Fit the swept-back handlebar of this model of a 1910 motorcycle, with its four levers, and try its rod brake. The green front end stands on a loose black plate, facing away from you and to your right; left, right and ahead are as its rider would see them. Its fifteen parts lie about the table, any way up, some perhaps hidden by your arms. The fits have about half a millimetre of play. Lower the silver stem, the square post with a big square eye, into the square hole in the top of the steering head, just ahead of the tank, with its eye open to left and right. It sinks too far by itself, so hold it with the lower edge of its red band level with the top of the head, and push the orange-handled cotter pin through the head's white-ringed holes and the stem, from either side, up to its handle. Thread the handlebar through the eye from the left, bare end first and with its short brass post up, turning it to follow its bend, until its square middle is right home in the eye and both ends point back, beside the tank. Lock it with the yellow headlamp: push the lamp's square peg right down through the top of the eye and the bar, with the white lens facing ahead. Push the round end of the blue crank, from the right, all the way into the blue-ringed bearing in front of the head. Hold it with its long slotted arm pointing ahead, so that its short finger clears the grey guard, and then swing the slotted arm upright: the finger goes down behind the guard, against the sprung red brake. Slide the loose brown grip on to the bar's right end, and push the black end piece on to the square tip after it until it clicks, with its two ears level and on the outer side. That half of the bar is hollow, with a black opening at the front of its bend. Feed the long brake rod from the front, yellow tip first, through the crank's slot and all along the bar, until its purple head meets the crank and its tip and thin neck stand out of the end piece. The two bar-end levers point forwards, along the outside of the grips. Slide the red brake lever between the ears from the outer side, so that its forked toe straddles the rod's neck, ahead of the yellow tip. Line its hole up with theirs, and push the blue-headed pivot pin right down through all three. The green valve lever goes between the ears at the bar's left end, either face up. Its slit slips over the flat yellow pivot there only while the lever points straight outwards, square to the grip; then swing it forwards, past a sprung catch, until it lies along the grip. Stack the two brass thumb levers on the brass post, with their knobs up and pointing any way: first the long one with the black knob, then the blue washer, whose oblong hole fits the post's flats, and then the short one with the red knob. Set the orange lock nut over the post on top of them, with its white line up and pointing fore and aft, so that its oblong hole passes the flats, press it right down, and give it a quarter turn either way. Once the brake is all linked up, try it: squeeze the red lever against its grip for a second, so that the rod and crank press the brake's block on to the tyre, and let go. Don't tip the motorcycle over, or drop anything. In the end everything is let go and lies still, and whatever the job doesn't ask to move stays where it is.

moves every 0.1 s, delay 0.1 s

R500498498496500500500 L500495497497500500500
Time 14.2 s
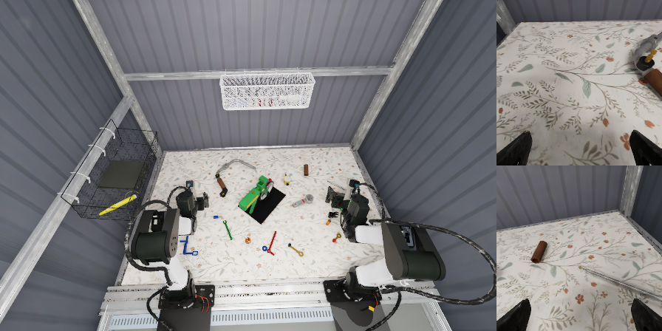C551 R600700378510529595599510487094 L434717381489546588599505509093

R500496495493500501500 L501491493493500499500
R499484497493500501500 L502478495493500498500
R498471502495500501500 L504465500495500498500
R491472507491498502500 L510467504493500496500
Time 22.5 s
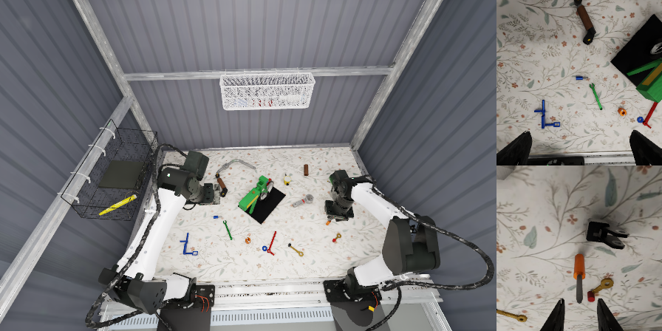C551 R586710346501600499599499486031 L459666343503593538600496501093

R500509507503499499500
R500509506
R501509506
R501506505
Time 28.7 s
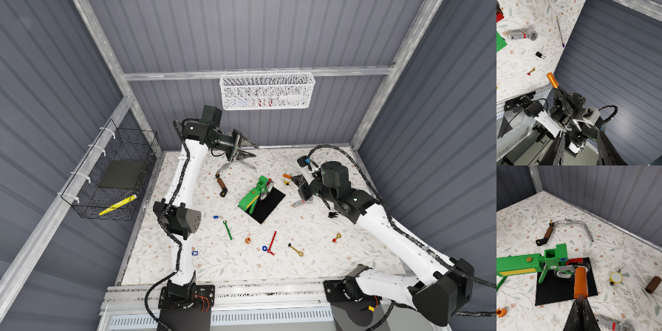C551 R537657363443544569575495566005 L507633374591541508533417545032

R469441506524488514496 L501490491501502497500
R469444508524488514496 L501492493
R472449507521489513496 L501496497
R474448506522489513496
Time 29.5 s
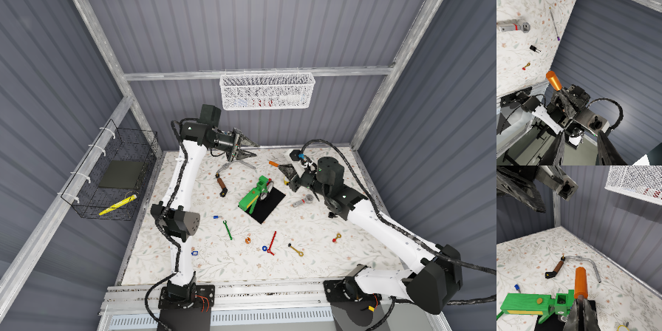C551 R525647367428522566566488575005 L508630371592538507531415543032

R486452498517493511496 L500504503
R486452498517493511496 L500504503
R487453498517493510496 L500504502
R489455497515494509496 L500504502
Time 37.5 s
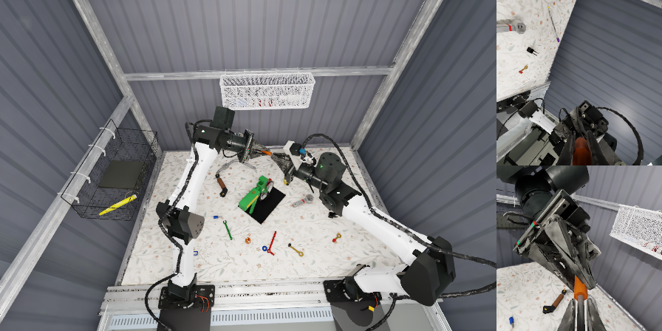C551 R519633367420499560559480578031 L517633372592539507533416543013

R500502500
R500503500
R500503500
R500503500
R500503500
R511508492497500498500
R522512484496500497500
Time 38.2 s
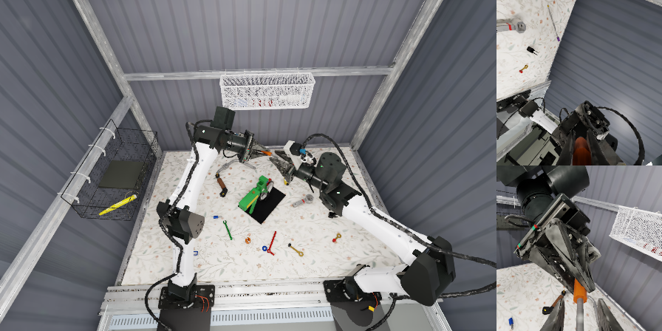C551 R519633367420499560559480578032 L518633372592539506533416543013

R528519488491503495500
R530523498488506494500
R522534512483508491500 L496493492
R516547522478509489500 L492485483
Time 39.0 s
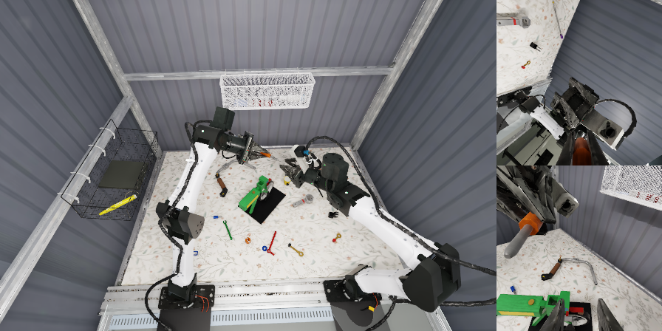C551 R530649372430525567567490574032 L516631369591540506534417545013

R515528517485509492500 L484509508502499502490
R515530515484508491500 L485525515499500503490
R516529515485508491500 L485533520498500504490
R517531514484509491500 L484539524497500504490
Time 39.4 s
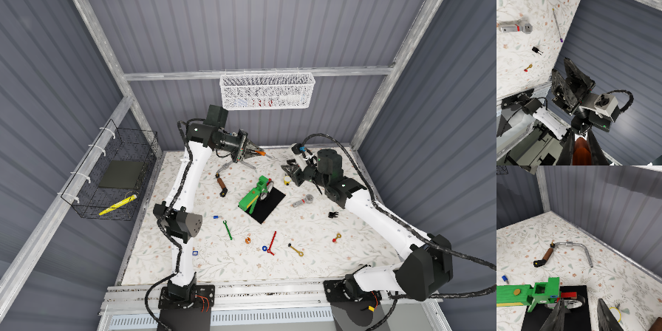C551 R533657377438539568572494569032 L511634373590542508535417545013

R518533512483509490500 L483541523496500504490
R519531511483509491500 L483538519497500503490
R520531510483509490500 L482538517497500503490
R522532507483508490500 L481538517497500503490
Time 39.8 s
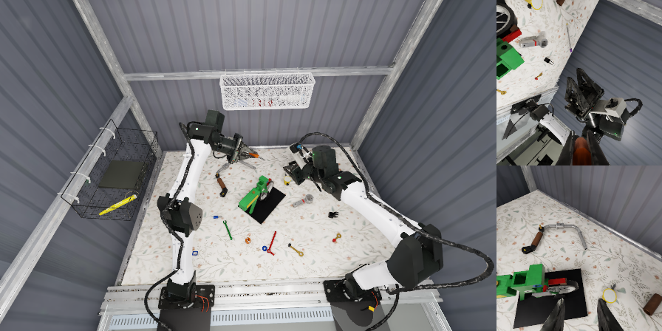C551 R537665382447554566577497564032 L506646380588546507537422550013

R521531505483508490500 L482536517
R522532503483508490500 L481540516497500502490
R523532501483508489500 L480542514496501502490
R523531500483508489500 L481539514497501501490
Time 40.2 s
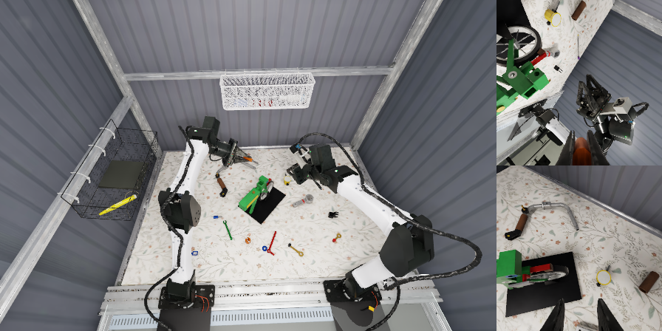C551 R542674384457567561581499559032 L500658385587549506539425553013

R524530498482508489500 L480540513498501501490
R526530497482508489500 L479540509497501501490
R525529495482507489500 L481537508498501500490
R528532492480507488500 L484539507499503500490
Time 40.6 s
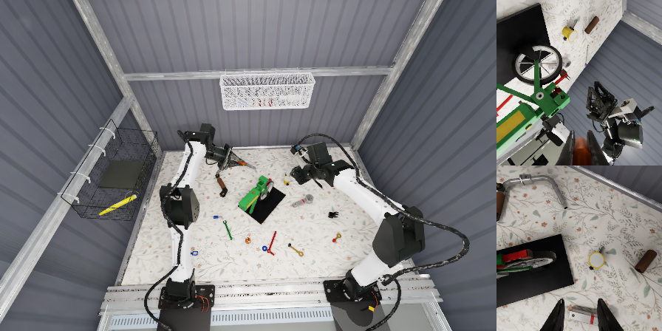C551 R548682386468578553585499553032 L493670390586551505540428557013

R531534489478508487500 L488543506499504500490
R526527488481506489500 L493534503500504500490
R528528485480507488500 L500532500501506499490
R530528482478507487500 L506530498503508499490
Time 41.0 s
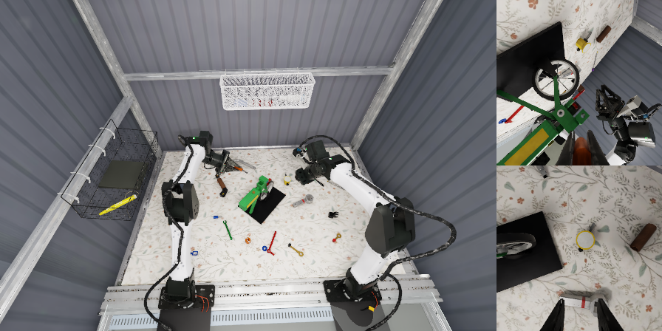C551 R554690385480588542588498548032 L491681391585552501542429557013

R535530481476507485500 L509529497502508499490
R538532478474507484500 L510530495500508499490
R529524478478505488500 L509521494499506499490
R526519476479505489500 L506512494499504499490
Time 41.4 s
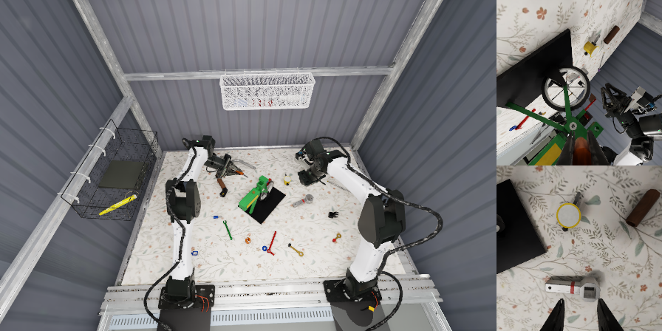C551 R562698384493596527591495542032 L492689391585552497545428553013

R525515477480504490500 L503504494500503498490
R521512480483503491500 L501502495
R521515481484503491500 L501502495
R519515482485503492500 L501502495
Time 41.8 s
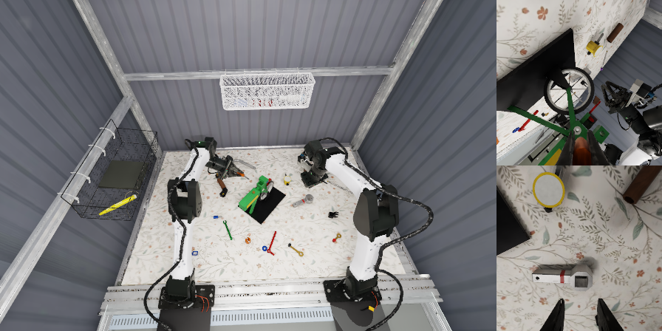C551 R566701383500598518591493540032 L493690391585552497546427551013

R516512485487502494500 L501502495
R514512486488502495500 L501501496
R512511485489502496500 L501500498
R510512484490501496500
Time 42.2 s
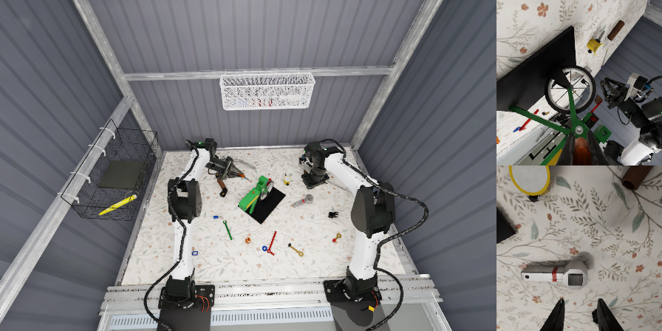C551 R569704382503599513592492539032 L493690390586551496545427551013

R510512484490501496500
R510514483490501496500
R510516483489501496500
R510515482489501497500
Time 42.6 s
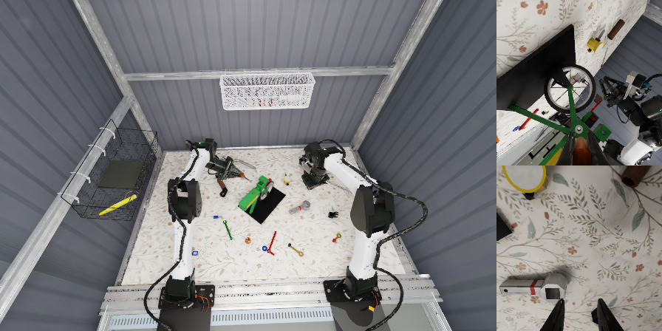C551 R569704382504599512592492538032 L493690390586550495545427552013

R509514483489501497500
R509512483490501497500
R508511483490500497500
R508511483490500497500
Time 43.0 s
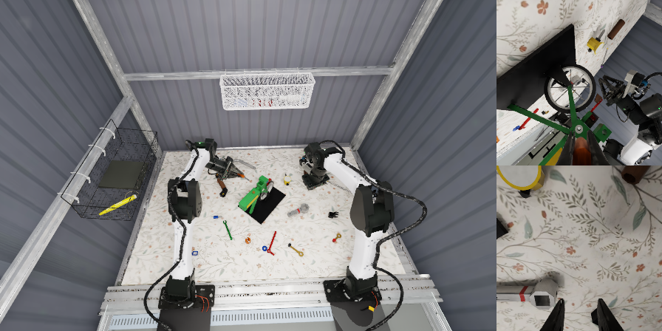C551 R569705382504599512592492538032 L493690390586550495545427552013

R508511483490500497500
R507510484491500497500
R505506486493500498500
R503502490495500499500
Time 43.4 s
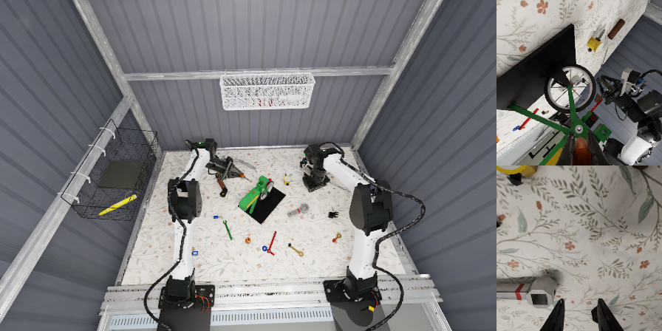C551 R571708379506600505592492538032 L493690390586550495545427552013

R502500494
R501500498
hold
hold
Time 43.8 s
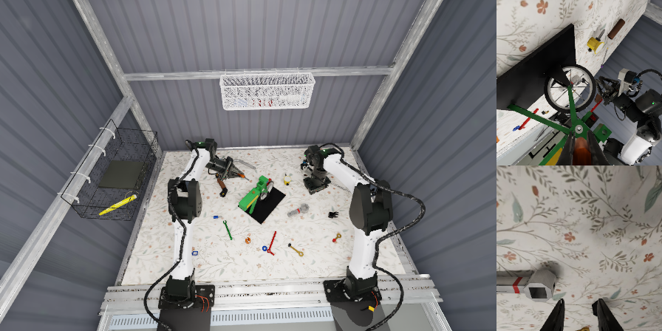C551 R572708378507600503592493538032 L493690390586550495545427552013

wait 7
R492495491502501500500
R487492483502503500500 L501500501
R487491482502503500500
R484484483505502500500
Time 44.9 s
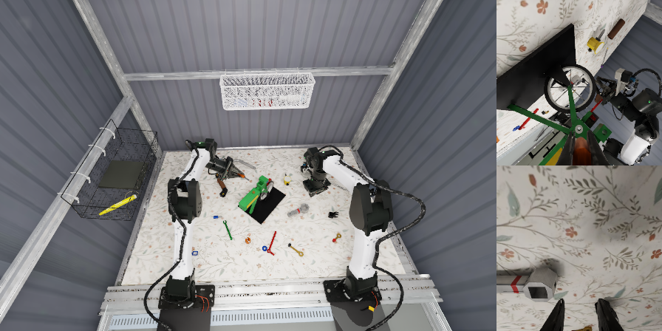C551 R571710374508600499593493537032 L493690390586550495545427552013

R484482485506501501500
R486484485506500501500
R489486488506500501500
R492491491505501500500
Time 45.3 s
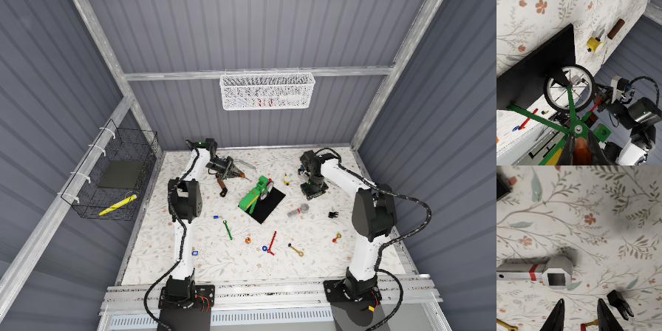C551 R567708369507600502592493537032 L493690390586550495545427552013

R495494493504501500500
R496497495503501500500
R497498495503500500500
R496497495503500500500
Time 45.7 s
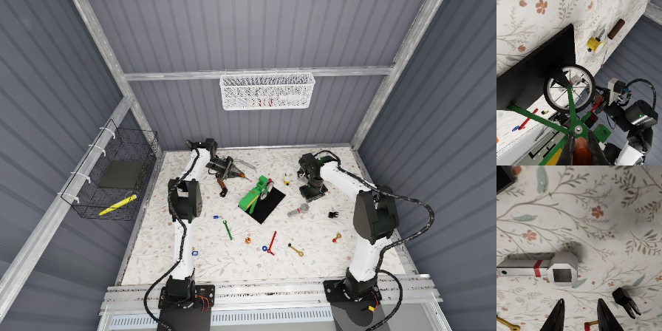C551 R566709367508600501593493537032 L493690390586550495545427552013

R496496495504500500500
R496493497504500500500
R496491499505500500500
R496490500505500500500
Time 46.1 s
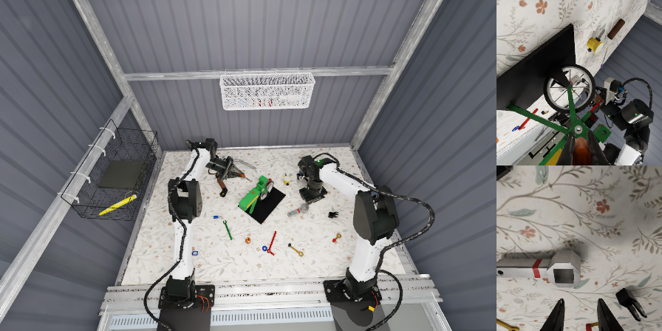C551 R566711366508600500593493537032 L493690390586550495545427552013

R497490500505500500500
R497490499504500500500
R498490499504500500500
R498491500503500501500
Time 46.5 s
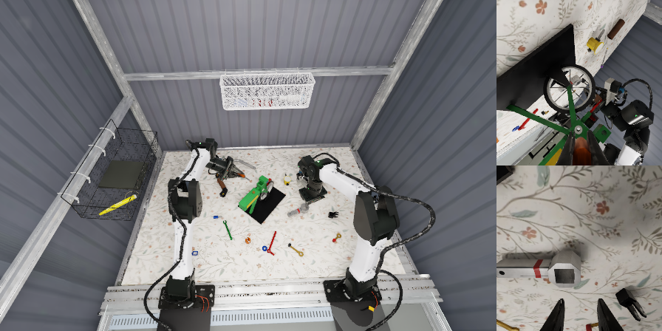C551 R566710366508600502592492537032 L493690390586550495545427552013

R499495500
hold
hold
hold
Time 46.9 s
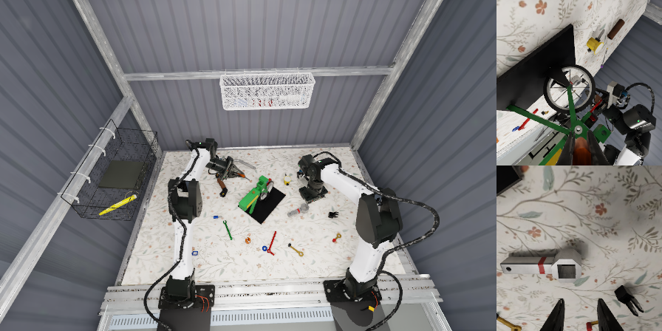C551 R565708366507600504593492537032 L493690390586550495545427551013

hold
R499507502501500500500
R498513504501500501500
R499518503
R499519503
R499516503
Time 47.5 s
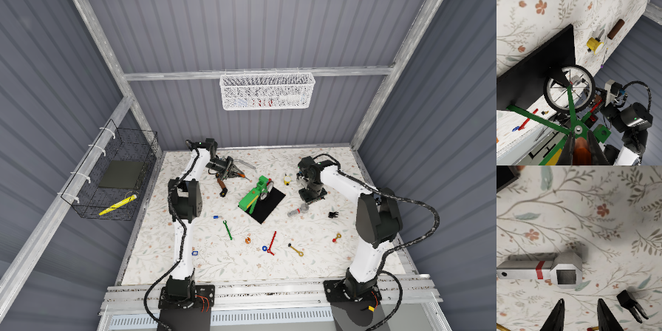C551 R565712366507600505593492537032 L493690390586550495545427551013

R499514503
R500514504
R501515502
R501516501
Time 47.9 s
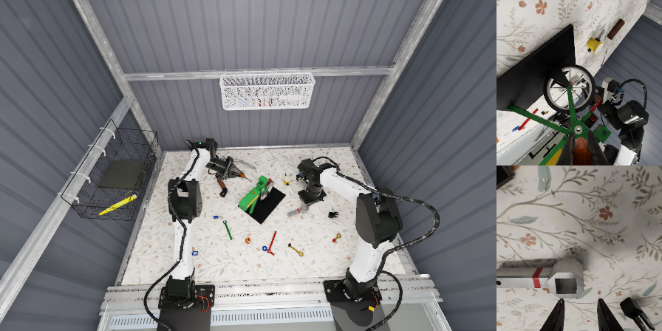C551 R565714366507600506593492537032 L493690390586550495545427551013

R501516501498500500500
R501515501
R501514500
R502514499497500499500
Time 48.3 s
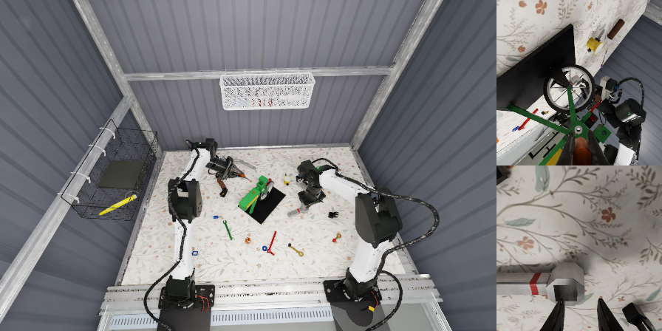C551 R565716366506600507593491537032 L493690390586550495545427551013

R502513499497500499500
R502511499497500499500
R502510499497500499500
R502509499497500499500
